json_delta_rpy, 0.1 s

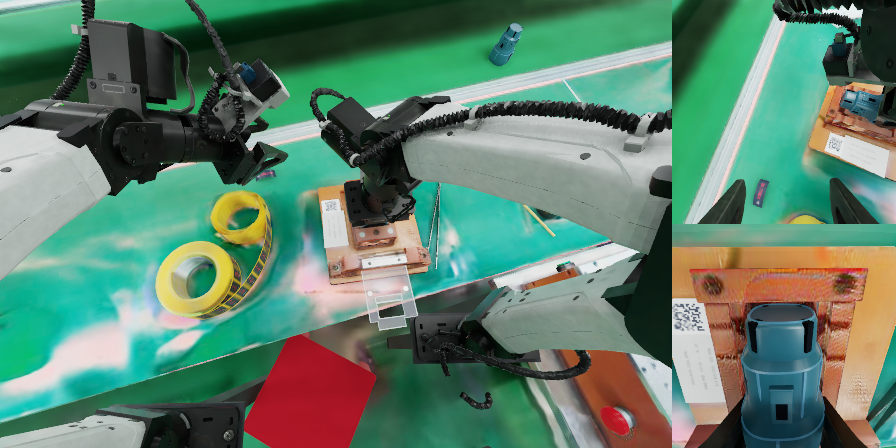R 243 -147 57, 7 -4 -100, -14 -99 3, 45. L 353 -5 183, 27 -72 -64, -96 -26 -12, 57. Camera 51 -18 559, 36 -11 -93, -28 -96 1

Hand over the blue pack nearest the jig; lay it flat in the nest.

{"right": {"grip": 0.72}, "left": {"grip": 0.62}}
